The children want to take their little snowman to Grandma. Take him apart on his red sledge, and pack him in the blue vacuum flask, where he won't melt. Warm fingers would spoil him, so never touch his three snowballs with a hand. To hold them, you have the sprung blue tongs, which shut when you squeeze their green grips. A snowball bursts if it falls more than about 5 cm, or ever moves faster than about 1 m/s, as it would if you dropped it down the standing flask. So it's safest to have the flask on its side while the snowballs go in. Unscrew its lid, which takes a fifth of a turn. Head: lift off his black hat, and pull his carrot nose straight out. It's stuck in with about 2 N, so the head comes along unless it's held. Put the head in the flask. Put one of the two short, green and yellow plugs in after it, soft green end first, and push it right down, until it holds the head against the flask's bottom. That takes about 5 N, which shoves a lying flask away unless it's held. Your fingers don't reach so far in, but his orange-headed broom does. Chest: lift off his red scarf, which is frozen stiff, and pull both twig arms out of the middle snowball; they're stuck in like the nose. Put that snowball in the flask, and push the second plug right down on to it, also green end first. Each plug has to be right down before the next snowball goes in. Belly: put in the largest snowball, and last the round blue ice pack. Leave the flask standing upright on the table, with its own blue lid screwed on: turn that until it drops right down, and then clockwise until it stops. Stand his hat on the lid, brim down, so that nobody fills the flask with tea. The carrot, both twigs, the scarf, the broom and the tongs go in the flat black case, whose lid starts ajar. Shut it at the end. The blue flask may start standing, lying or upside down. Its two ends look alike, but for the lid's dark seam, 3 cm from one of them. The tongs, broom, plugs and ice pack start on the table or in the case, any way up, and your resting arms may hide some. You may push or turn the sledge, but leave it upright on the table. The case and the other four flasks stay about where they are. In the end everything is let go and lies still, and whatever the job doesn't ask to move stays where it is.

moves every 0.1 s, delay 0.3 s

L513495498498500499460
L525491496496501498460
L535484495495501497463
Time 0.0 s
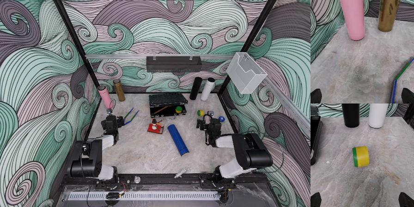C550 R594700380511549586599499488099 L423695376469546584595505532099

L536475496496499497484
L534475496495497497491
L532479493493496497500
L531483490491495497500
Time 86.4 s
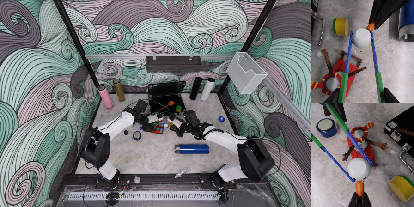C550 R526690356439571536553502585007 L500687356560580508517498401053

R518504496497505495493 L497500502
R519504496496505495493 L497500502
R518504497496505496493 L497500501
R515502495498502498493
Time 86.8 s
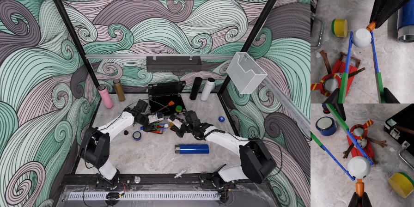C550 R527690355441572537554501584007 L501687355560579508516497401053

R510497492500498500493
R506494490501495502493
R506492491501495502493
R507493491501496502493
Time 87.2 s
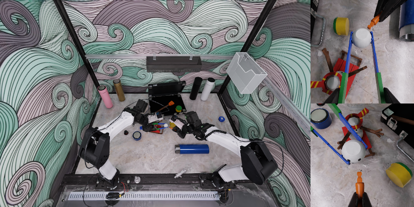C550 R531692354445575537557502582007 L500687356560580509517498402053

R508494492501497501493
R509495491501497501493
R509495492
R508496492
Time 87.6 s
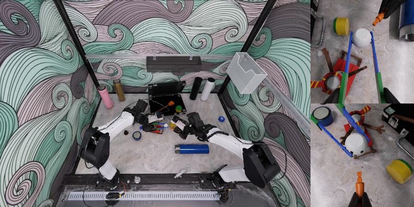C550 R533692352444574536556501583007 L500687356560580509517498402053

R503497494500498501493
R498498496499499502493
R496498498
R497497499
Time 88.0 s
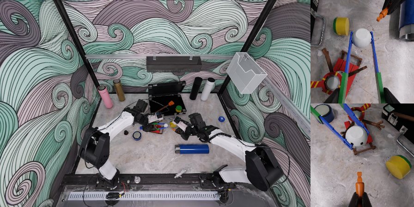C550 R535692351444574536556501583007 L500687356560580509517498402053

R497497499
R498498499
R498497499
R498498499
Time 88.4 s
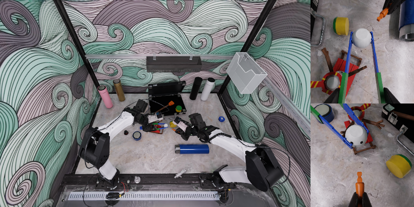C550 R535692351444574536556502583007 L500687356560580509517498402053

R498498499
R498498499
R499498499
hold
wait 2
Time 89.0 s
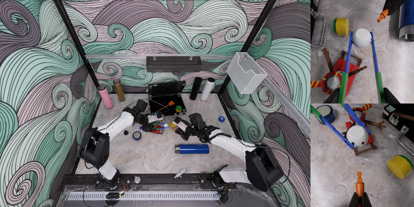C550 R535692351443574536555503583007 L500687356560580509517498402053

hold
L502493491500502498490
L505485481501504495490
L505490470501506493490
L507499463500508490490
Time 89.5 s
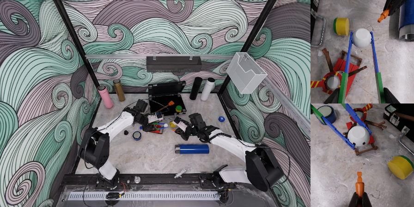C550 R534692351443574535555503583007 L500686356560580509517498402053

R494496512500502500493 L507514463499508490490
R487493522500504499493 L508522468499508489490
R482489535500507499493 L509524473501508489490
R481488541501509498493 L510523477503507488490
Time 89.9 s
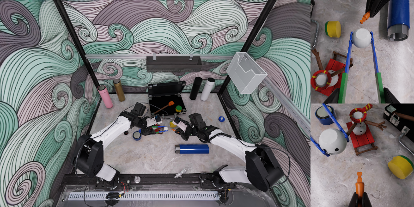C550 R534692351443574535555503583007 L499686345564577507513498401053

R484488543500511498493 L510523480504507488490
R485490543500511497493 L510523483504506488490
R485491542499511497493 L510524486504506489490
R486493541499511497493 L510525488504505489490
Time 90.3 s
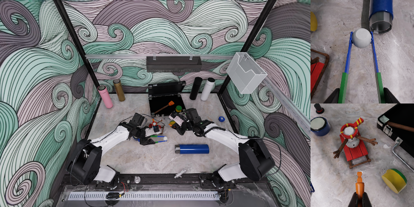C550 R528688362444574539560503580007 L498698335568573501507495400053

R486495540498512496493 L512526490504505490490
R487496539498512496493 L514528491503505491490
R486498540498512496493 L522520496503504492490
R487501540498512496493 L528512500503502493490
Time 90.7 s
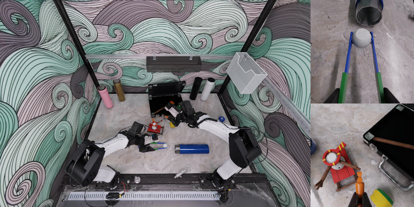C550 R522684375448573544567503574007 L498708328572570500503496400053

R487507540498513496493 L524502504503501493490
R486511539497514496493 L515499506502499495490
R486516538498514496493 L507499507501498497490
R486518538498514497493 L504502504
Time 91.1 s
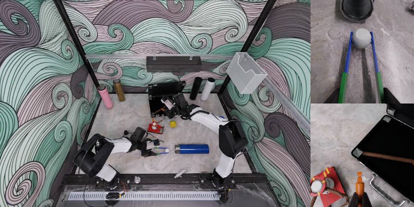C550 R516681389453574549574502567007 L504714325575567497498498400053

R487522537499514497493 L502503503
R487525536499514497493 L502503502
R487527535500514497493 L501503502
R486528534500514498493 L501502501
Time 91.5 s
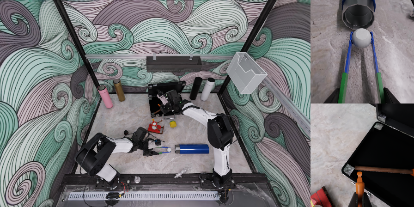C550 R509685400459575552581503559007 L505713327576565499498500400053

R487529534501515498493
R487529535501515498493
R488530534501515498493
R489529532501514497493
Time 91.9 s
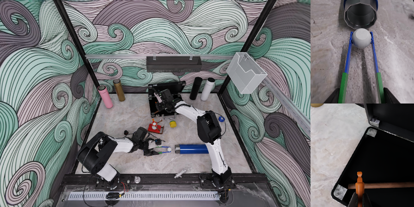C550 R503693411465575557587503550007 L505714327576565499499499400053

R495524522500511497493
R500526512499508496493
R504527506499506496493
R503527505499505497493
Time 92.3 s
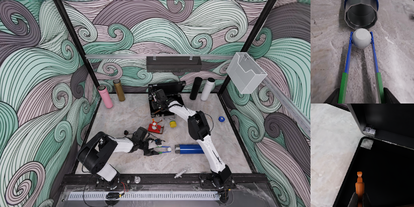C550 R498700421471573562592503540007 L505714327576565499499499400053

R502526506500504497493
R501520506501504498493
R500515506502503498493
R500512506503503499493
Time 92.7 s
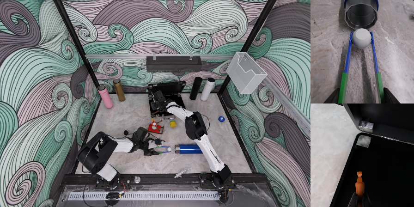C550 R498706421474575560593502537007 L505714327576565499499499400053

R500513506503503499493
R500517505502503498493
R502523503501502497493
R502525501500502497493
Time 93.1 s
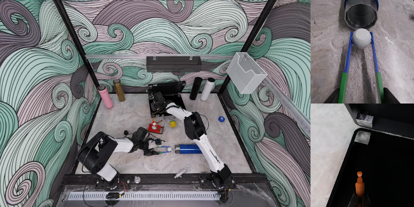C550 R498707422474574562593503536007 L505714327576565499499499400053

R502522501500502497493
R502518501500502497493
R502516501500502497493
R502516501500502497493
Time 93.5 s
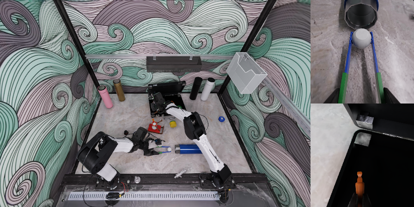C550 R498709423474574562593503536007 L505714327576565499499499400053

R503516501500502497493
R502514501500502497493
R502508500
R501502501
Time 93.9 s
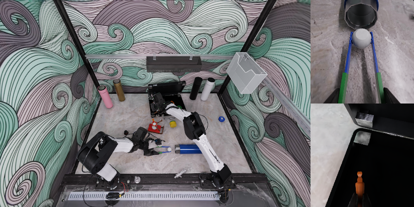C550 R498711423475574562593502536007 L505714327576565499499499400053

R501497501
R501497501
R500497501
R500498500
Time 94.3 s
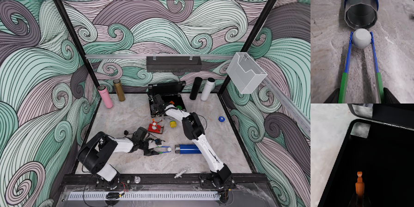C550 R498714423477575562594500534007 L505714327576565499499499400053

R500498500
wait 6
L505500500
L509500500
L512499501
L512496505
L513493509502499497490
L514492510503499497490
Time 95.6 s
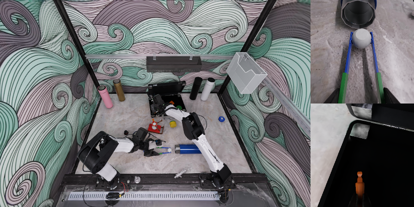C550 R498714423477575563594500534007 L506716325575566496498496400053

L515492509503499497490
L516492508503499497490
L513492509503499497490
L510492509503499497490
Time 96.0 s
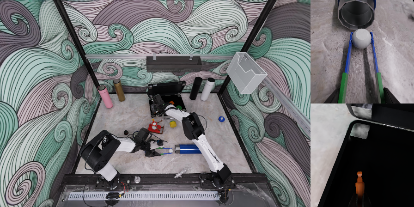C550 R498714423477575563594500534007 L508716325575566496498495400053

L508493508504499497490
L507493508504499497490
L507493507503499498490
L506494507503499498490
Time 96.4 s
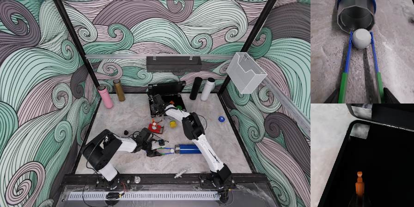C550 R498714423477575563594500534007 L510716326576565496499495400053

L505495506502499498490
L504496505
L502497503
L501498501
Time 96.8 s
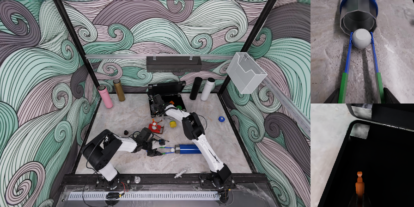C550 R498714423477575563594500534007 L511715327576564498499497400053

hold
hold
hold
L501499499
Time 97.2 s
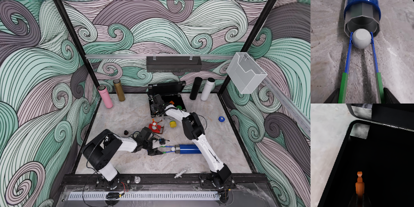C550 R498714423477575562594500534007 L512714328577564498500498400053

L503499499
L505498499
L506498500
L508498502
L508499502
L509501502
L509502501
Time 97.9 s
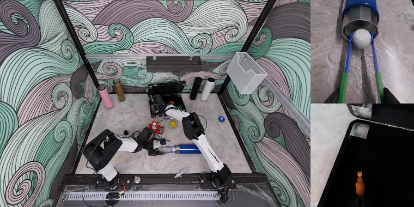C550 R498714423477575562594500534007 L514714327577564498499498400053

L509502502
L508501502
L508500502
L508500502
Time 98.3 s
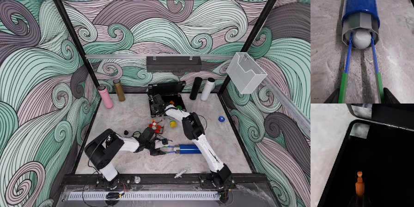C550 R498714423477575562594500534007 L516714327577564498499498400053

L509501501
L508502502
L508502501
L508502501
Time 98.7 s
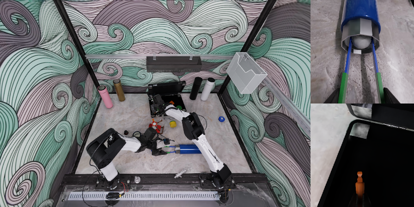C550 R498714423477575562594500534007 L519714327577564498499498400053

L509501501
L507501501
L504501502
L501501502
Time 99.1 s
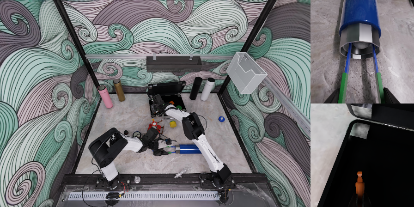C550 R498714423477575562594500534007 L522714327577564498499498400053

L500501502
hold
hold
hold
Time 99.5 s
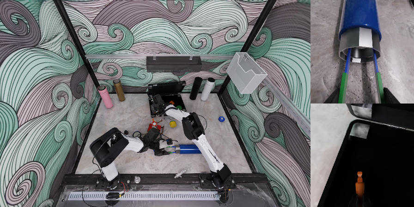C550 R498714423477575562594500534007 L523714327577564498499498400053

hold
hold
L500500500501500500514
hold
hold
